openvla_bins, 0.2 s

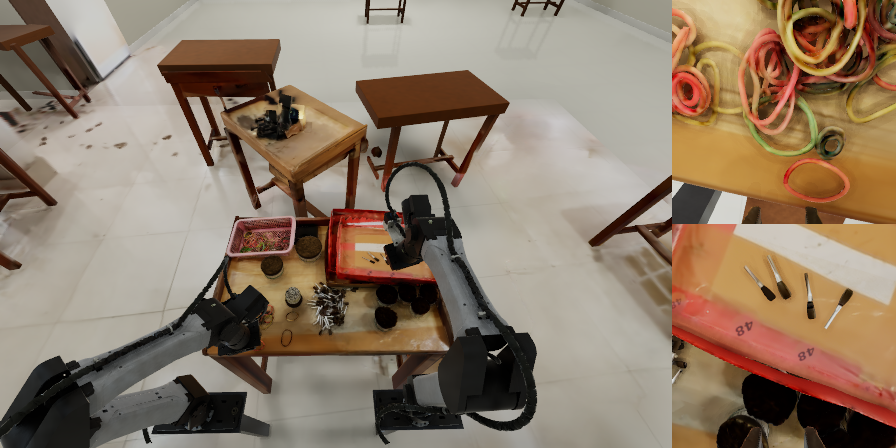R 164 100 742, -12 35 93, 95 -24 21, 22. L -245 329 741, -3 55 83, 97 -19 16, 23. Camera 816, 0 -65 -76

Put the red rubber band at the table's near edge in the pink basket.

128 128 128 128 128 128 60 129 133 134 128 127 125 64
